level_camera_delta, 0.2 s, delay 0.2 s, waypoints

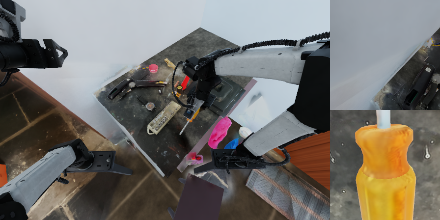R 157 500 298, 4 100 -7, -80 7 59, 31. L -352 245 339, 0 54 84, 100 1 -1, 94. Camera 565, 1 87 50, 100 -1 0

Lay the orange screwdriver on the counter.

R511484499506497504493 L500500500
